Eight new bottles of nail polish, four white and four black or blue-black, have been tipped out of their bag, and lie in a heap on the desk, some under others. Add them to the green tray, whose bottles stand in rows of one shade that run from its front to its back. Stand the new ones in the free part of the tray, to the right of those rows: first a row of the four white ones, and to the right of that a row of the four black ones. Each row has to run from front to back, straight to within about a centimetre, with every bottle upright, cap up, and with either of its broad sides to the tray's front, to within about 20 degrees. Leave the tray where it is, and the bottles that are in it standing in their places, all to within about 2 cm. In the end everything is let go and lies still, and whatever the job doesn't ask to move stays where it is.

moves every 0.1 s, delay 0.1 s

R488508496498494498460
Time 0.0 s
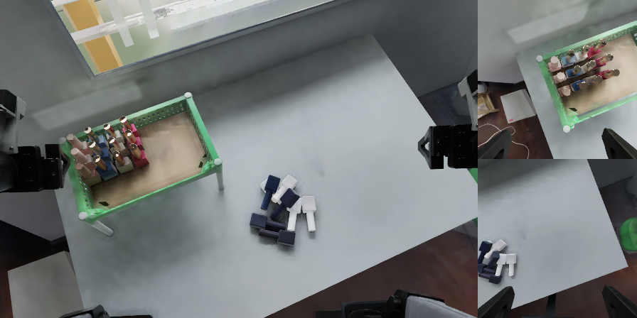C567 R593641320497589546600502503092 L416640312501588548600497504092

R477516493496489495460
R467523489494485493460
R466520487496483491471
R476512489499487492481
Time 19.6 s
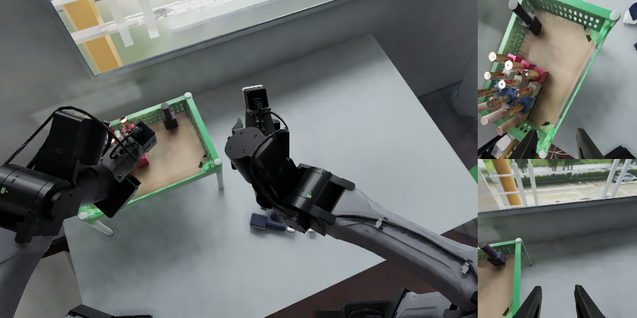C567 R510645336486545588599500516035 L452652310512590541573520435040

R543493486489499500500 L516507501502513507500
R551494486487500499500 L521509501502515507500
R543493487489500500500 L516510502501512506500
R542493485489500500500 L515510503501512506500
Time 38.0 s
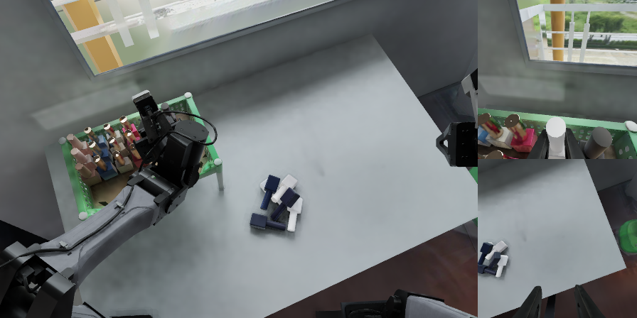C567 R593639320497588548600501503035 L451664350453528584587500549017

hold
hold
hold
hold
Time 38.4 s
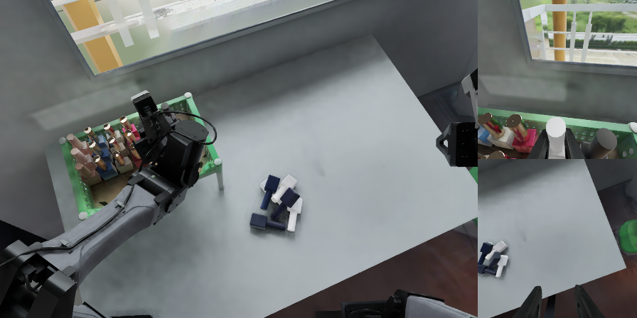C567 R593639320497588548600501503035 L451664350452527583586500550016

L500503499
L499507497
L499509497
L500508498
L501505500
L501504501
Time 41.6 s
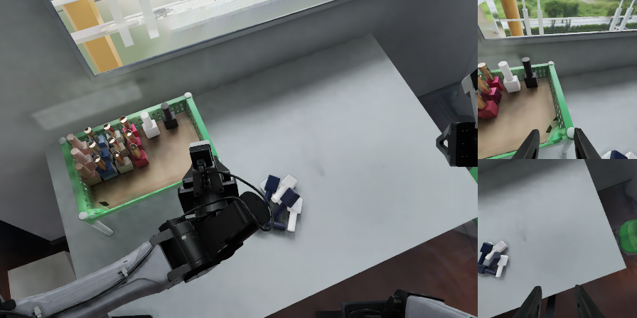C567 R593639320497588548600501503035 L485659320488537592599496515036

L531522473492517495500
L533522477492518493500
L534525480492518492500
L535528484492518492500
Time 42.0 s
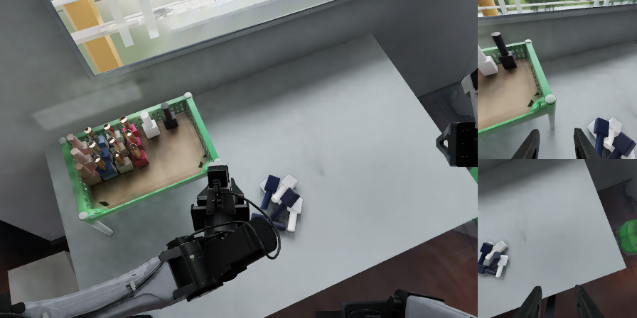C567 R593639320497588548600501503035 L494669312503545589600494499036

L537530487492519492500
L538533489493519494500
L538536491493520494500
L536532492494520494500
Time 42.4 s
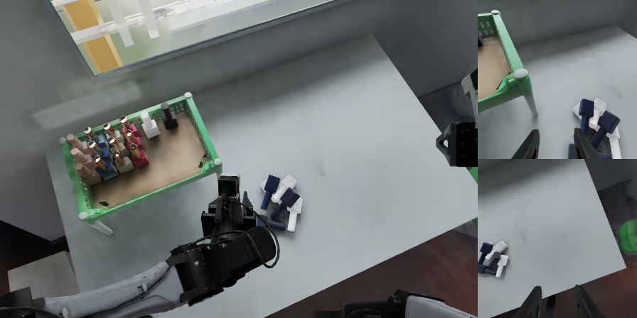C567 R593639320497588548600501503035 L502681310517551585599489487036

L533526494494518494500
L530519495496516494500
L525510496497513494500
L520508497498512495500
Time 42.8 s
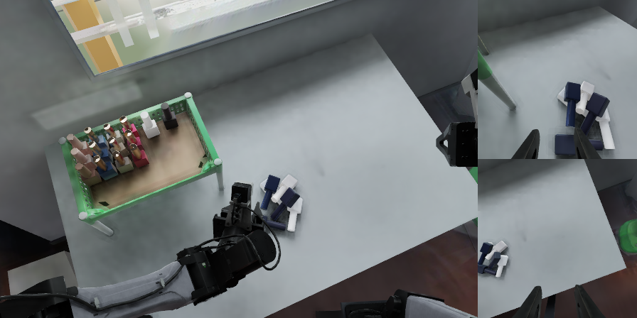C567 R593639320497588548600501503035 L508689308528554580596485477036

L517507498498510496500
L515508499498510497500
L513508498498509498500
L512507498498509498500
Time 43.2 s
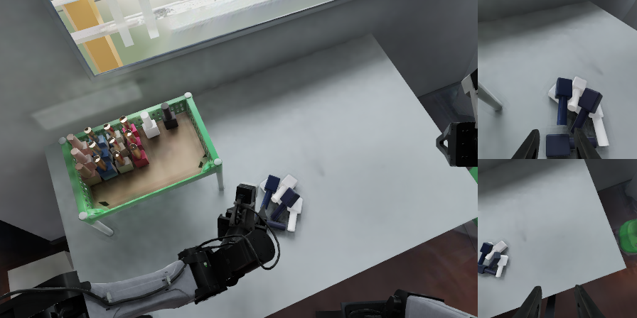C567 R593639320497588548600501503035 L511692308534554577594482472036

L512506497498508498500
L512507498498508498500
L511506497498508498500
L509504498499507499500
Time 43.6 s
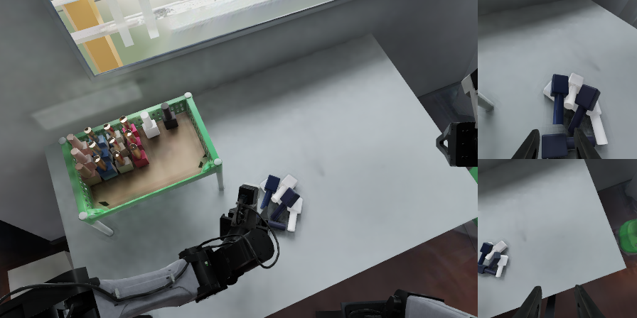C567 R593639320497588548600501503035 L513695308537555575593480469036

L508501498499506499500
L508499498499505499500
L507499498499505499500
L506499498499505499500
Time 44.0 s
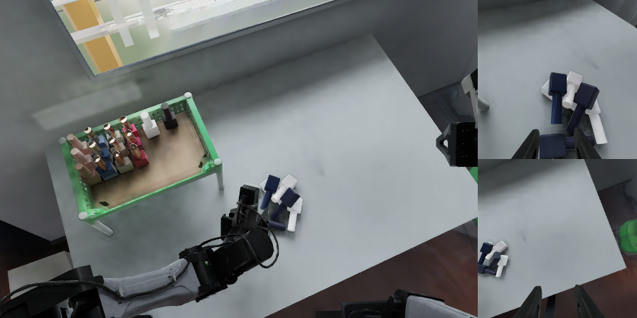C567 R593639320497588548600501503035 L513696307538555574592479467036

L506499498499505499500
L505499499499504500500
L503499499
L502499499
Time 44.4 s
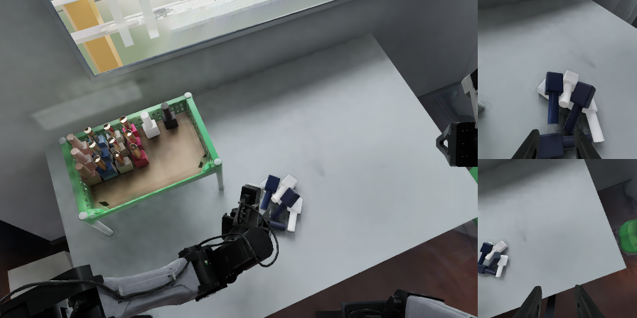C567 R593639320497588548600501503035 L514696307541556572591479464036

L502499500
L501498500
L500498501
L500498501
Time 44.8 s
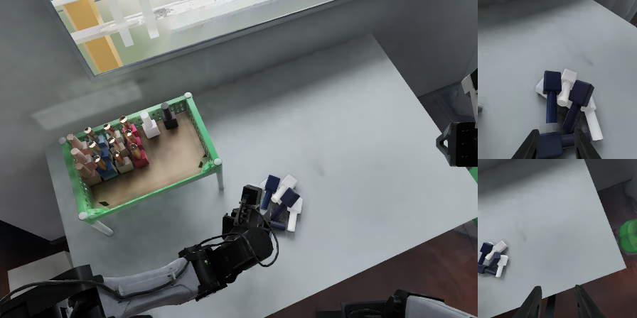C567 R593639320497588548600501503035 L515696307542556571591479464036

hold
L501498501
L501498501
L500498501
hold
L503509508502499502500
L506517513503499505500
L507521516503499506500
L507517515504499504500
L507509514505499501500
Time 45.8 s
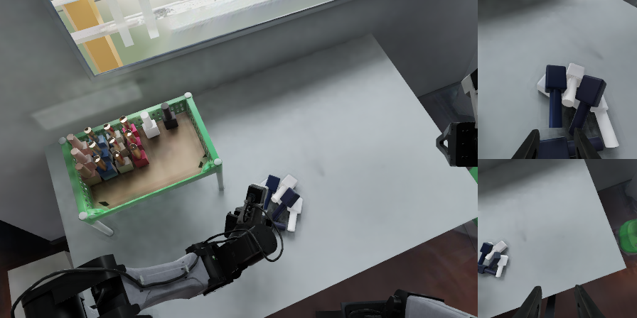C567 R593639320497588548600501503035 L515703309538559571592485463036

L507506513505499499500
L506505511504498499500
L505503510504498499500
L505500508503498498500
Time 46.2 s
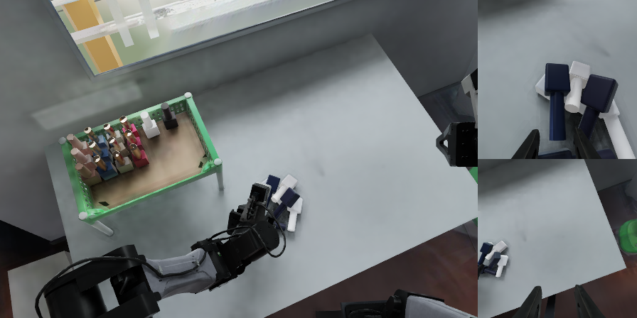C567 R593639320497588548600501503035 L517708312537559572592487463036

L504500508503498498500
L503502508503498499500
L503504508503499499500
L502504508503499499500
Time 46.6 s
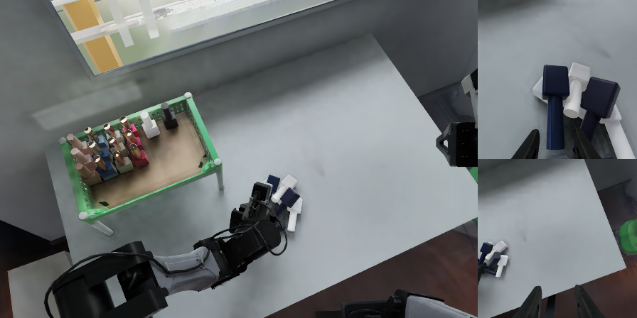C567 R593639320497588548600501503035 L518709313538558572592486463036

L502502507503499499500
L502499505
L503498503
L502498503
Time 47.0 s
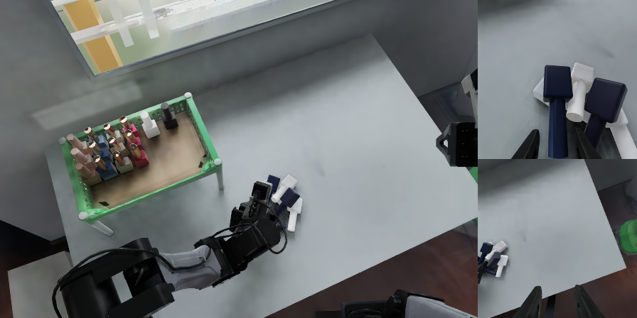C567 R593639320497588548600501503035 L518710314537558573592487463036

L502499503
L502499503
L501499502501499499471
L501498502501499500471
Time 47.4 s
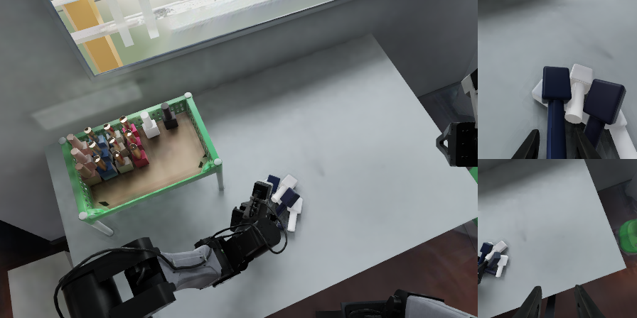C567 R593639320497588548600501503035 L518710314538557573592486463029

L500498501501499500485
L500498501501499500491
L499499501501499500491
L500499501500499500491
